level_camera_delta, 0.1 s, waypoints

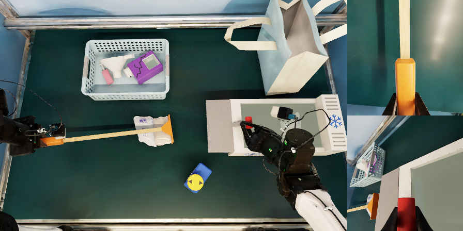R 218 747 193, -45 50 74, 75 66 0, 20. L -407 741 145, 14 99 1, 15 -2 -99, 22. Camera 853, -1 96 29, 100 1 0

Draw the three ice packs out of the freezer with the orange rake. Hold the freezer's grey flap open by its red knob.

R509494505503504504480 L540525546504505497478
